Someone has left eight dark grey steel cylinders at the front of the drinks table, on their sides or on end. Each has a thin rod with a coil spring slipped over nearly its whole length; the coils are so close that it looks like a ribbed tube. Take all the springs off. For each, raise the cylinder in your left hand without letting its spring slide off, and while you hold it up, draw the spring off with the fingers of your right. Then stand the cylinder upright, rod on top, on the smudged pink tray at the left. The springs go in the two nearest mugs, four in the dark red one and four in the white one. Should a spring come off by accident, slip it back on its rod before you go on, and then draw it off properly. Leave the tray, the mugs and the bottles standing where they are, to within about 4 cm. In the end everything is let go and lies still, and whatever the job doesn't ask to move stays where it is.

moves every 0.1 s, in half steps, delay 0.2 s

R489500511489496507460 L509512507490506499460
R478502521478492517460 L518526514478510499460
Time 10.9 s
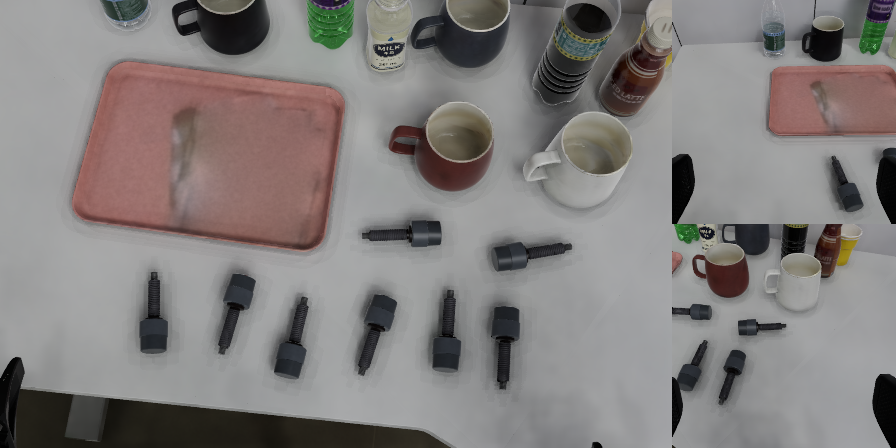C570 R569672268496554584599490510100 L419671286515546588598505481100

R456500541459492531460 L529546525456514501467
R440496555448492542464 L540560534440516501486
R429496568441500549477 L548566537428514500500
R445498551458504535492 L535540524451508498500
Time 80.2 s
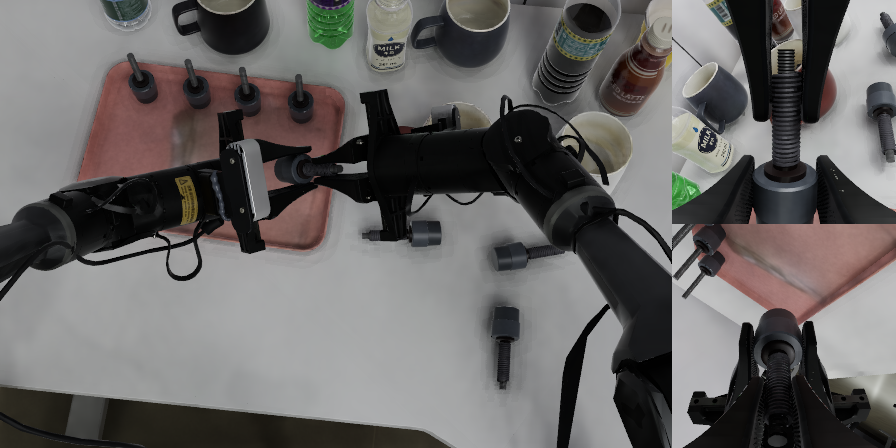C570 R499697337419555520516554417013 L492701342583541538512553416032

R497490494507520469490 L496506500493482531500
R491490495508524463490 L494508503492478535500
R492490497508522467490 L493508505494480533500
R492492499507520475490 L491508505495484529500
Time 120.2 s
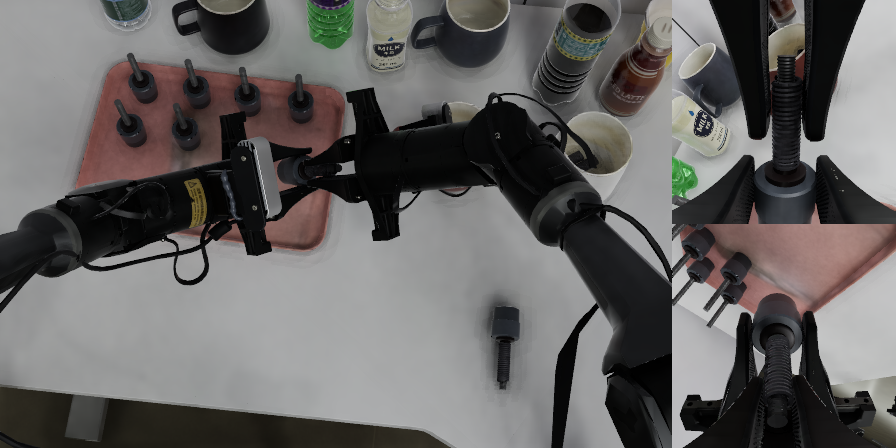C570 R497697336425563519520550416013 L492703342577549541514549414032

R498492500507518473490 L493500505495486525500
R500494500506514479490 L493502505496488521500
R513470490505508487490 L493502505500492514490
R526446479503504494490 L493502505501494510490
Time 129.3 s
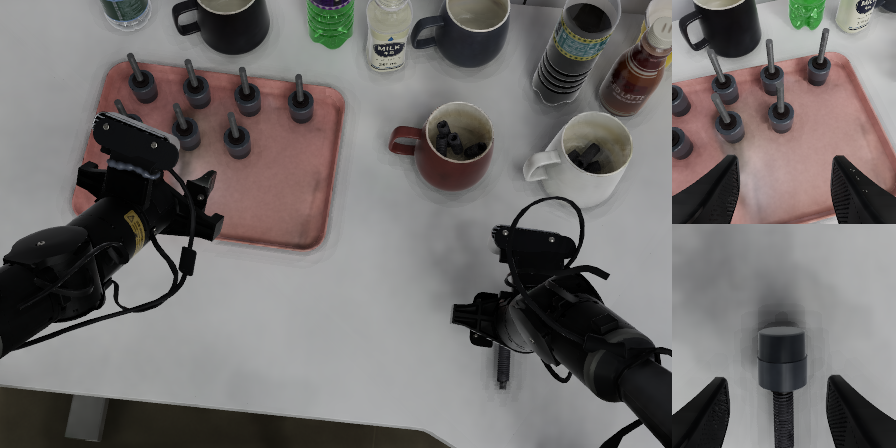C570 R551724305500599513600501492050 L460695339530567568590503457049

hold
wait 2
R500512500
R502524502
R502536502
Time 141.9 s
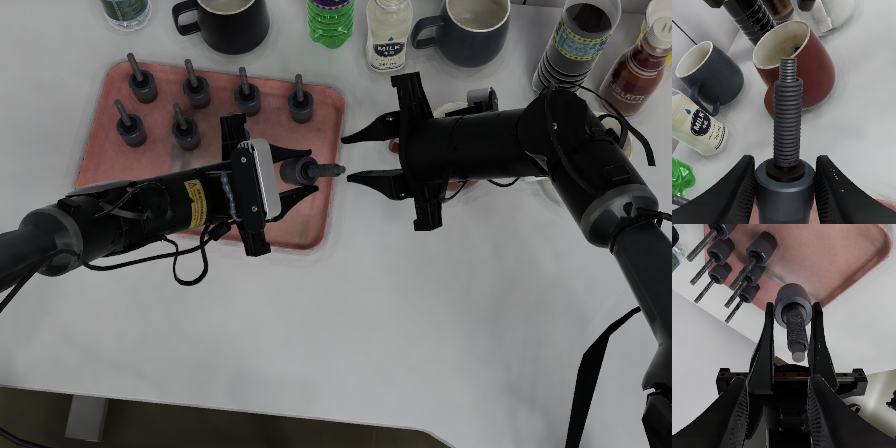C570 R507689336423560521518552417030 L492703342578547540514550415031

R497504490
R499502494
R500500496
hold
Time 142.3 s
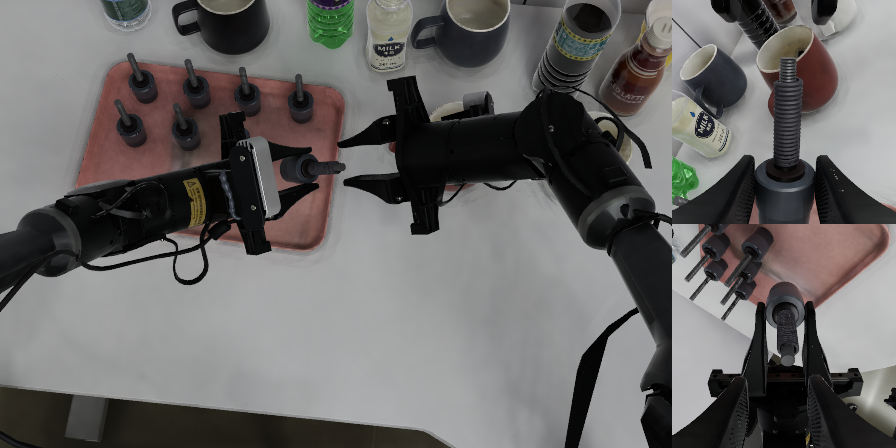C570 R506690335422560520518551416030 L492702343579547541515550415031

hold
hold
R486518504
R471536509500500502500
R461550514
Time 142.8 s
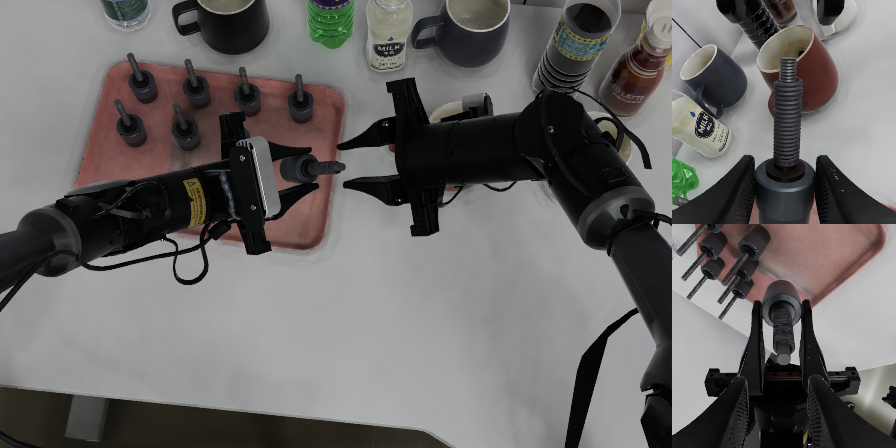C570 R505690335422559519519551416030 L492702343579547541515550415031

R462556520502502502500
R478538519
R491518513
R499506510502502500471
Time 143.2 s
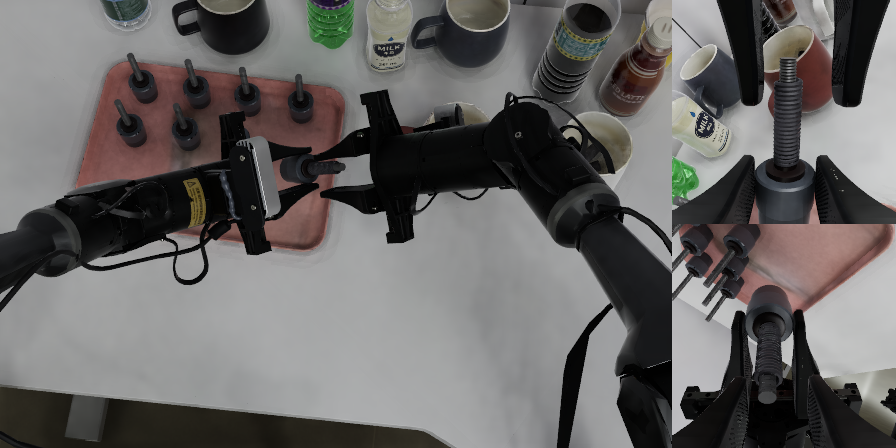C570 R499698335420558517520551416030 L492702343579547541515550415031

R501504510502502500471
R501504508502502500486
R503504506500502500489 L500498504
R502504504500502500489
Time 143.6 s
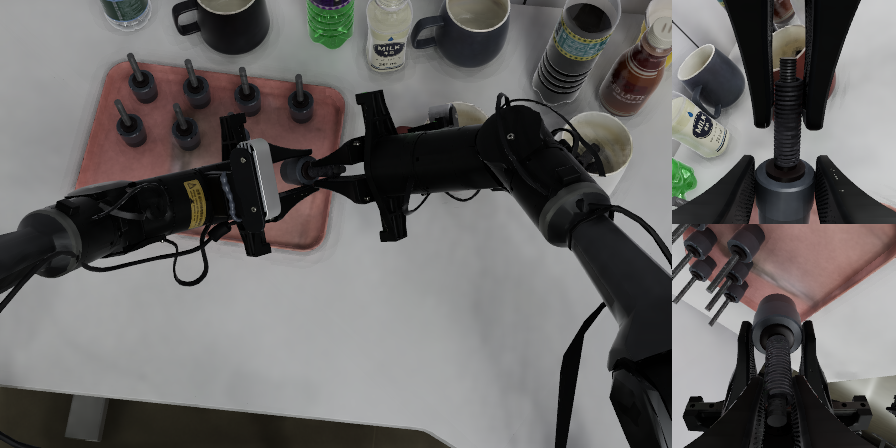C570 R499698336420558518519552417013 L492702342579547540514550415031

R502504504500502500489
R504502504503506490490 L500498502499496506507
R506498501504512481490 L500500502498492514500
R502496498505516473490 L498500502495486523500
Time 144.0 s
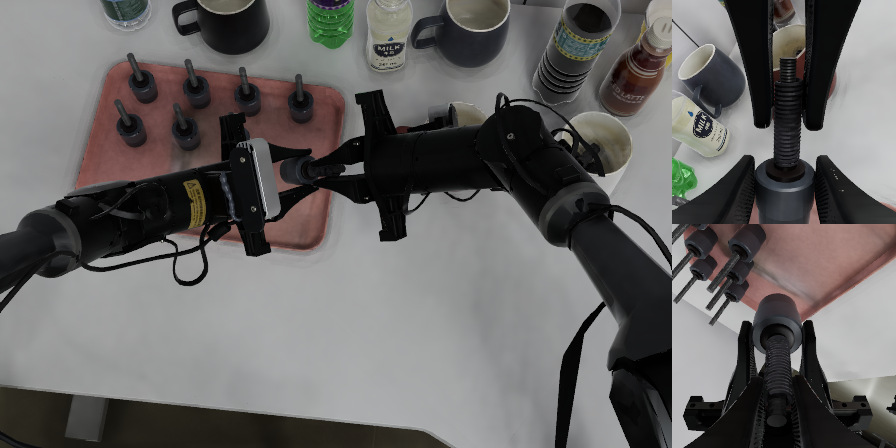C570 R499698336421558519518552417013 L492703342578547541514550414032

R498492498508520467490 L498498504495484529500
R498492500507518471490 L496498504495484525500
R498492502507514477490 L495498507498486520500
R513468490504508485490 L493496507499492512490
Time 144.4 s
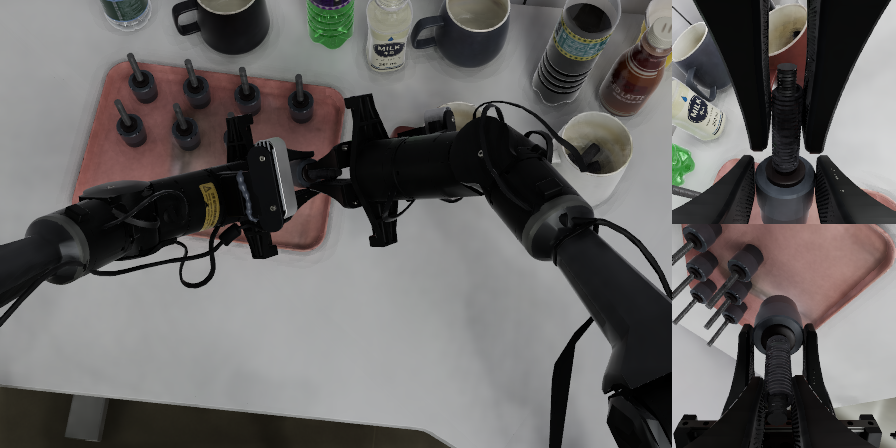C570 R498698335433569527519551416013 L493703342569558543513549414032

R528444481503504494490 L493496507501494508490
R545416469506502495490 L493496509501496506490
R556396457509500495490 L487508510501494506490
R604422478512506485490 L485516512494488499490
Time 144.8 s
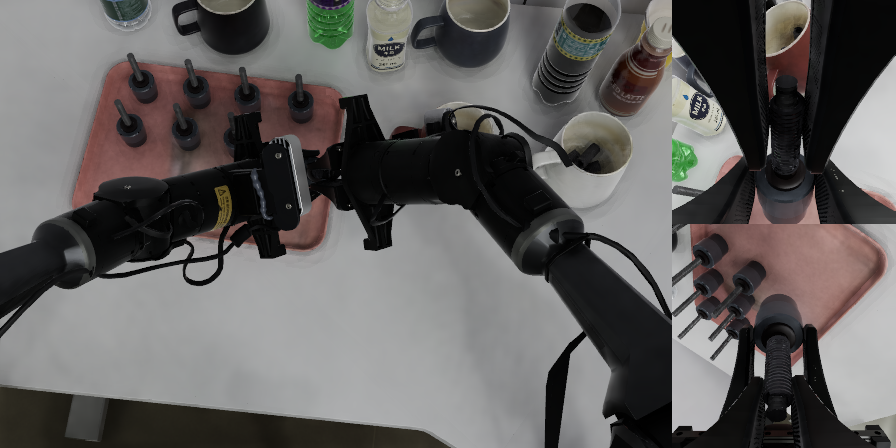C570 R500692333438572530519552417013 L494701342567560544514549414032

R647454503513514474490 L486520516487484489490
R677492530508520465490 L487530524477470474490
R686514541506524461490 L489542527468462463490
R682528546499524460490 L488548532469452455490
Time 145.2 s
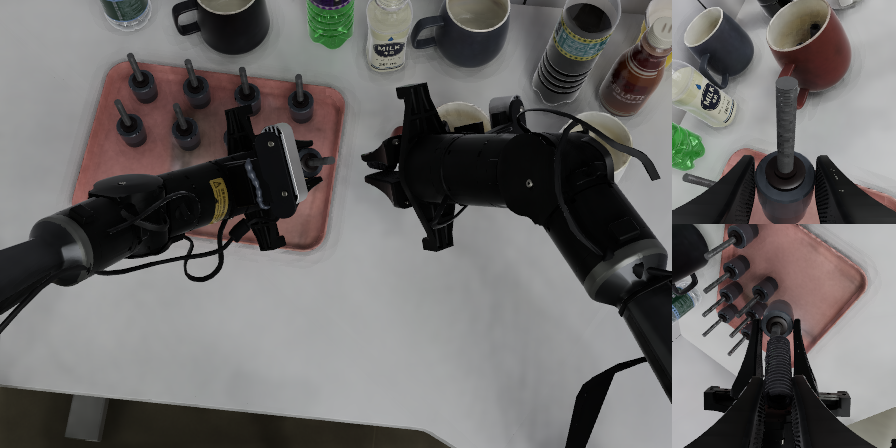C570 R519682333447576538521555419013 L491701345566558548526543413032

R681534548497524460490 L488546536470446451490
R677542552493520458490 L487544544481438454490
R676548556489518459490 L485542548485434457490
R663558554486514461490 L487546544494430468490
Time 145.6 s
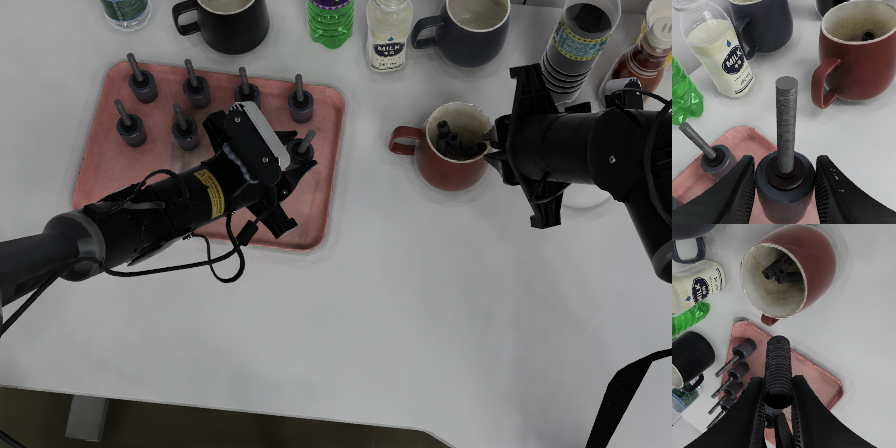C570 R548688340470586542520548415013 L488708352563550560561516422032

R655566549482512462490 L484548540499428476490
R611564534482506470490 L486552532503428488490
R573558520485500478490 L487550528506430495490
R537532510492498487490 L490544517506446501490
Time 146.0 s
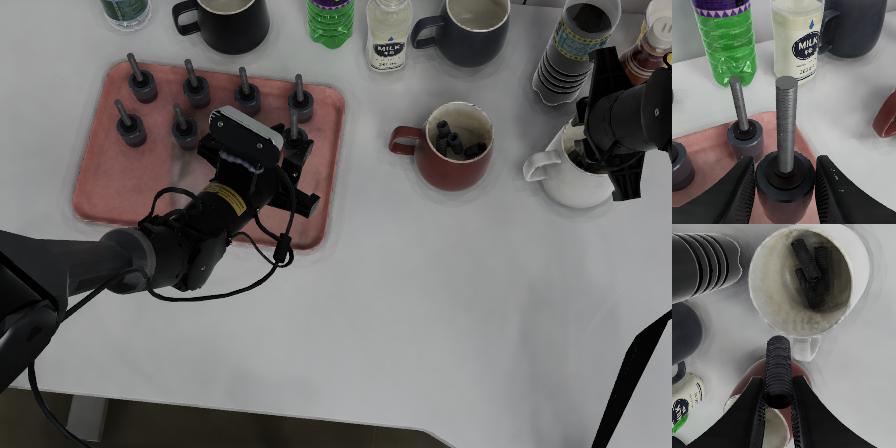C570 R572700348491594534522535409013 L486717358541544580589501454032

R519508506497498492490 L491540507506462503490
R513490507 L494524501505480506490
R513486507 L500512500505494506490
R511486505 L504504498505500506490
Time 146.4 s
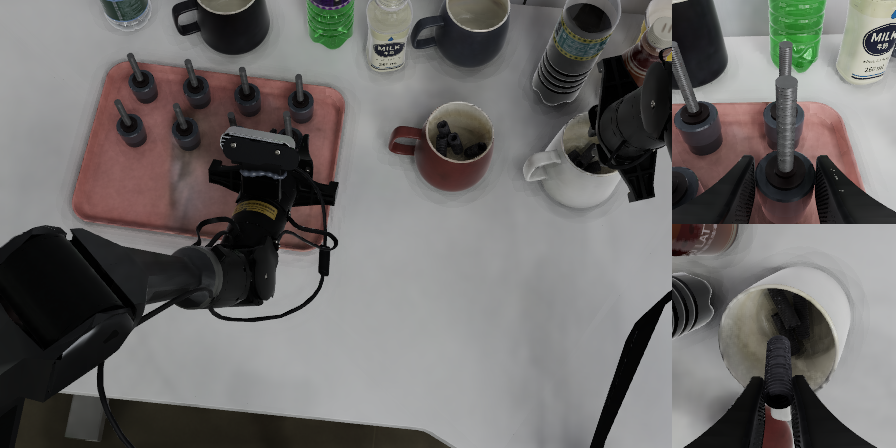C570 R575705349494596529525529408013 L484723360518543588598501480032

R510488503 L506500497505504506490
R510490503 L508502497505504506490
R506494501 L508502497503504506490
R504496502 L506502497
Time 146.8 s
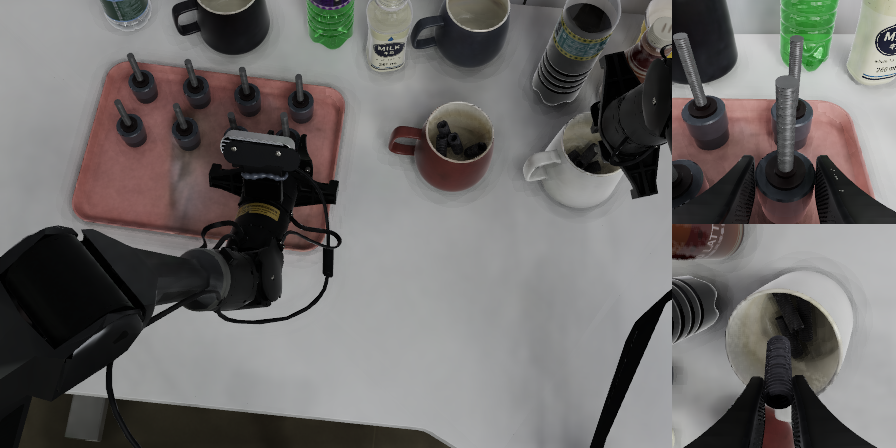C570 R576704349495595529525530408013 L484723360516543589598502481032

L504502498
hold
hold
hold
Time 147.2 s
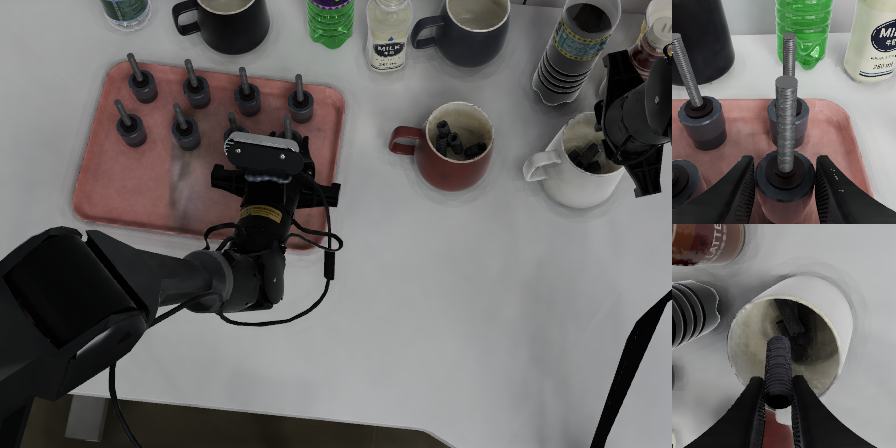C570 R576704349496595530525530408013 L485724360517542589598503480032

hold
R499522506 L502510500
R500546514 L502518502
R501568522 L502524502502500498490
R499586524 L500522502
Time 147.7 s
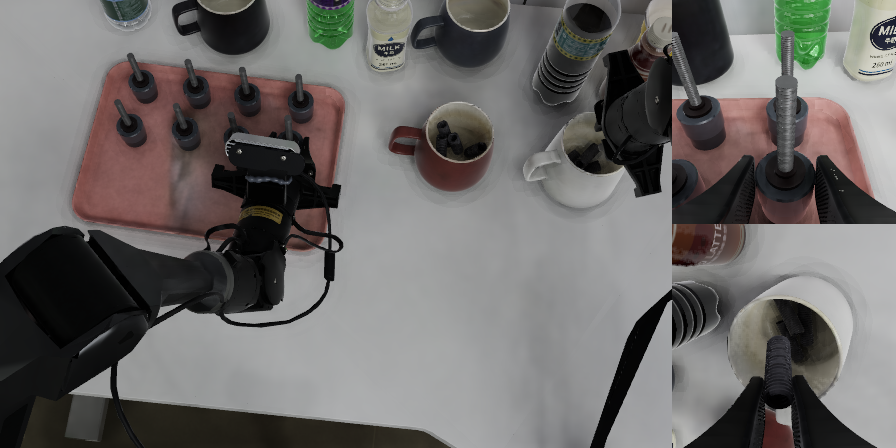C570 R576705350496595530525530408013 L485725360517542589598505479032

R500584520 L500512502502498496519
R500576516 L500508500500498498519
R499550510500502500514 L496494478498500498511
R500528504500502500508 L491484455
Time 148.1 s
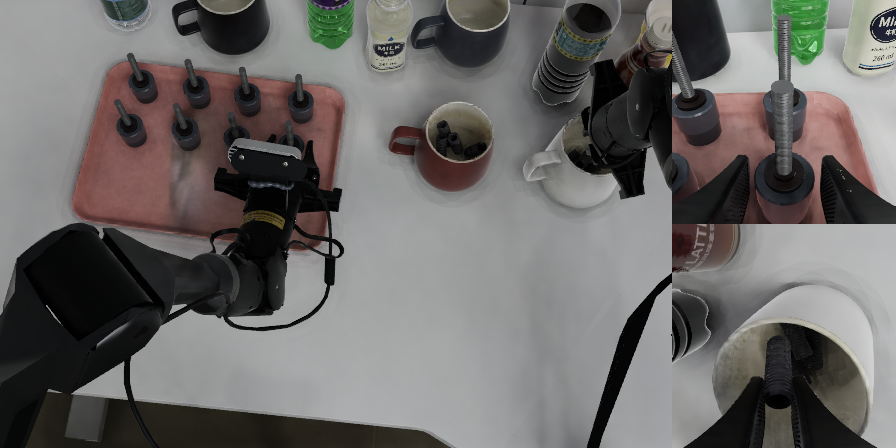C570 R576717354496595530526530408013 L485726360517539590598504479049

R500514500500502500505 L485474439489508493500
R498512498 L480468434484516486500
R497490492 L475468440471528471500
R496470486 L475474442459538462500
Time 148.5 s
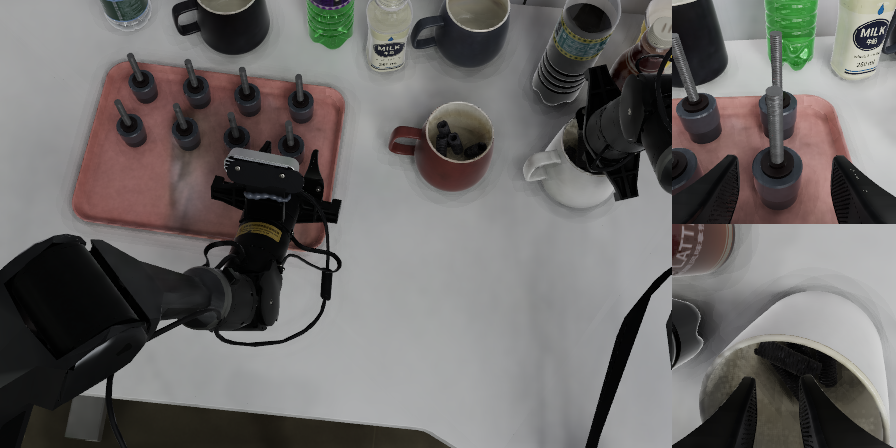C570 R577719354496595530526530408021 L484720353522539589597501475049

R497438476 L468478449454536465500
R496412466 L460480452450532471500
R496420468498500502529 L455480457454524485500
R495432474500500502529 L447482462457518497500
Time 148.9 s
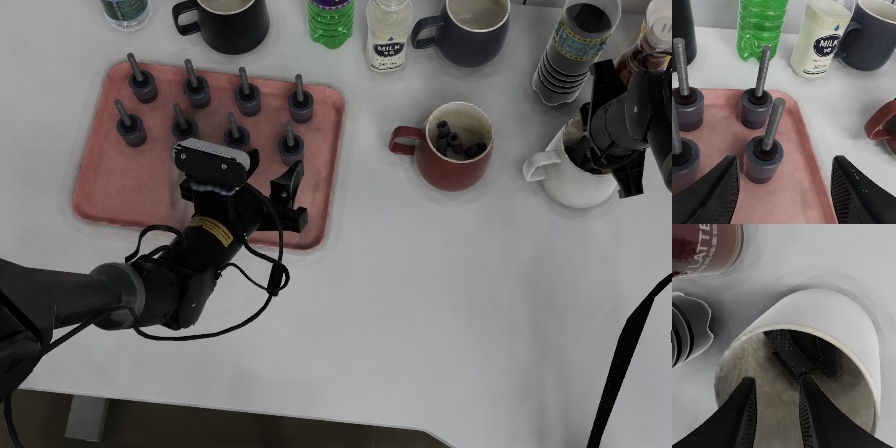C570 R577712352496595531525530408021 L481712348549546574587474458049

R496460486500500502516 L434478465468510520500
R495480494 L420474471478502535500
R496490498 L413462476496494553500
R496492498 L405454481511488561500
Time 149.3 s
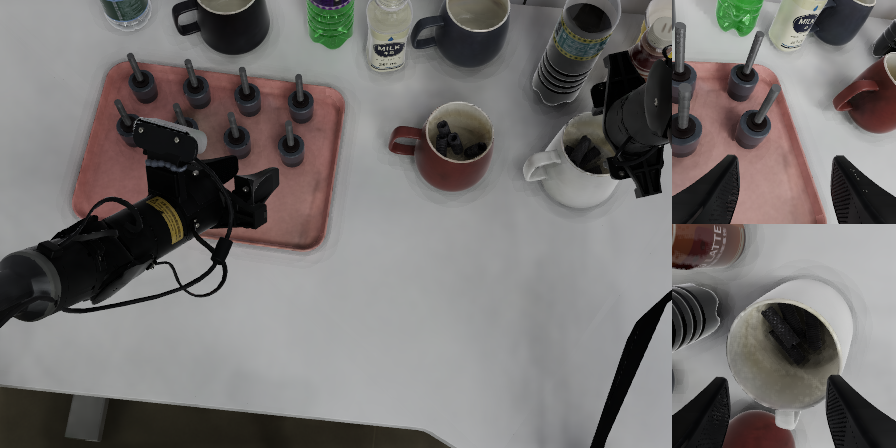C570 R577704349497595530525530408049 L474705342555558560583469454049

R496494498 L418464485516488555500
R496494498 L434474487513488543500
R496494500 L457490495507488525500
R498494500 L470500497502490514500
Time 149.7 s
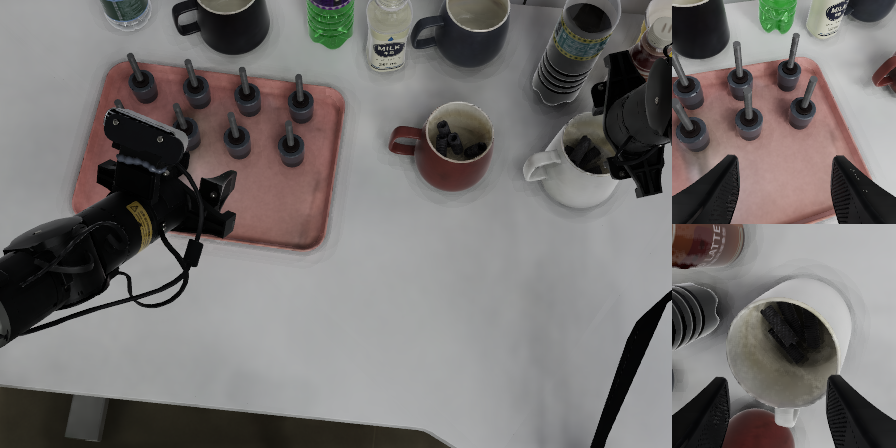C570 R576704349496595530525530408049 L464696339538565566588497453049

R498496500 L476506501499490506500
L478506501498490504500
L480506500498490504500
L480508500496490504500
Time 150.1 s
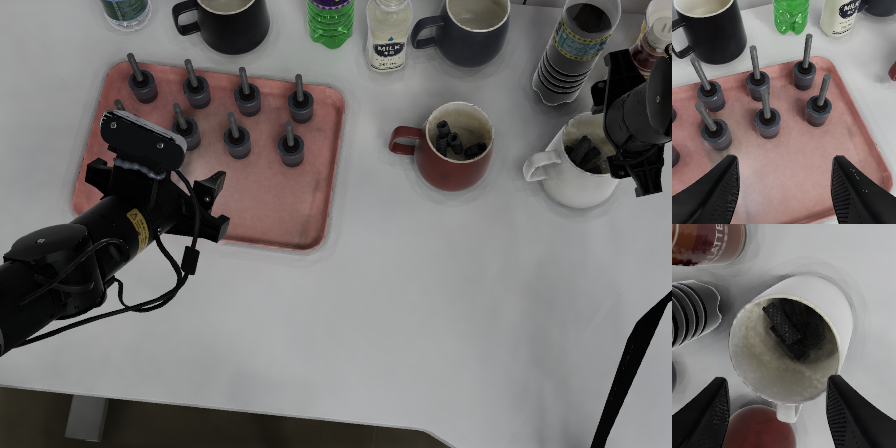C570 R576703349496595530525530408049 L463695339535565567588501453049

L484508498496492504500
L488506497498496504500
L494504499
L498504498
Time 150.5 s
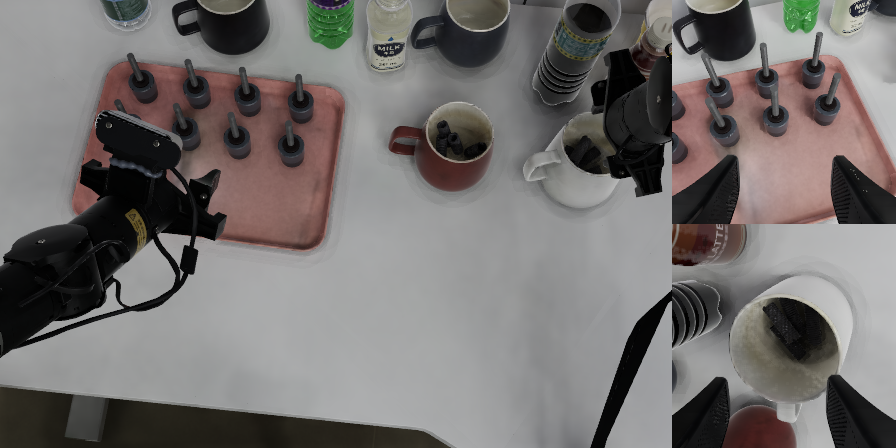C570 R576703349496595530525530408049 L461695339531567568590503457049

hold
hold
hold
hold
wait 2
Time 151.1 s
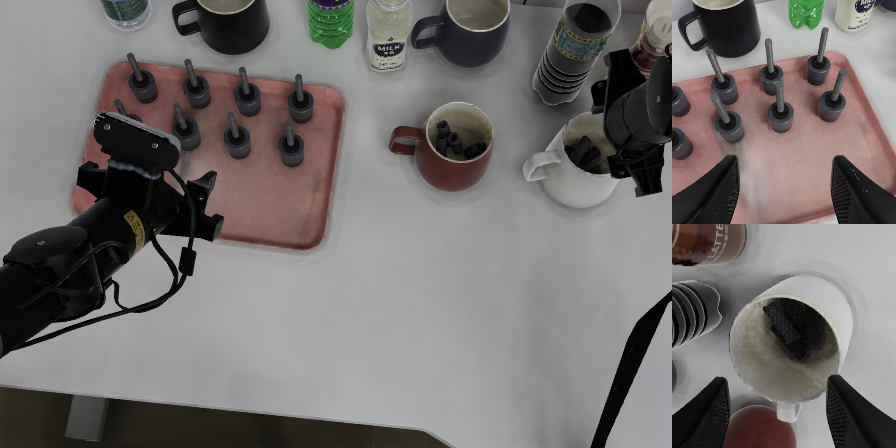C570 R576703349496595530525530408049 L460695339530567568590503457049

hold
hold
hold
hold
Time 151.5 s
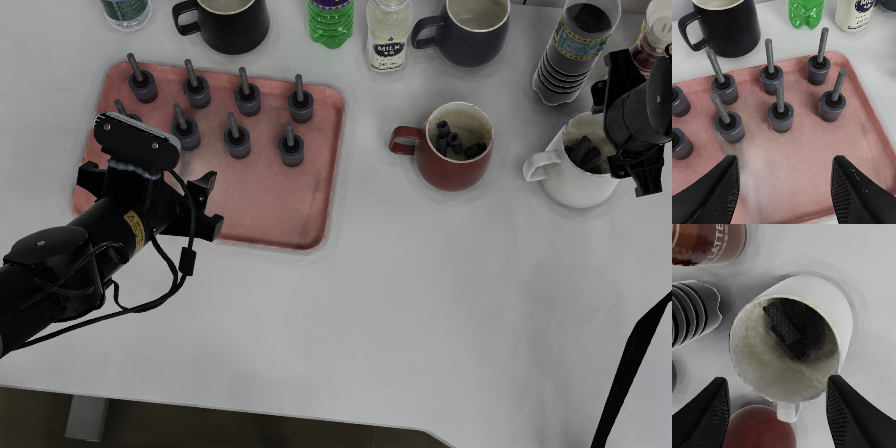C570 R576703349496595530525530408049 L460695339530567568590503457049

hold
hold
hold
hold
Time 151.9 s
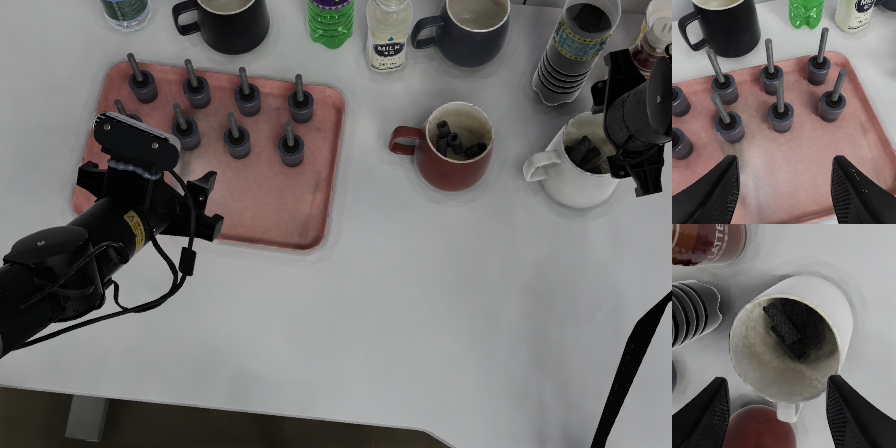C570 R576703349496595530525530408049 L460695339530567568590503457049

hold
hold
hold
hold
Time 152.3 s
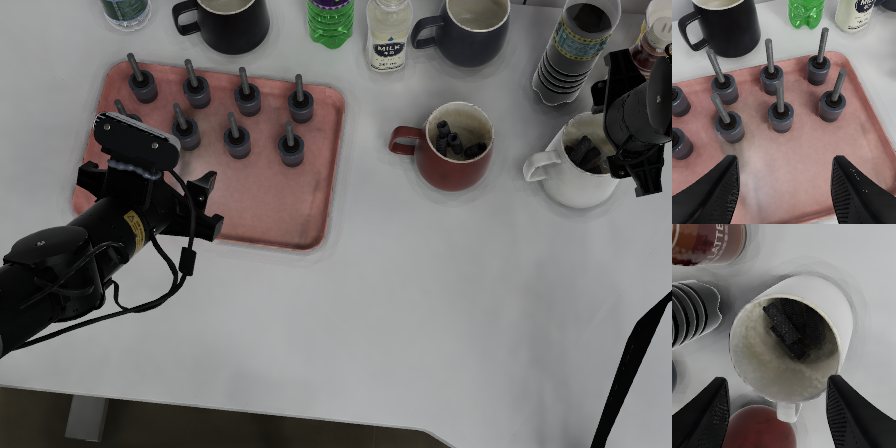C570 R576703349496595530525530408049 L460695339530567568590503457049

done
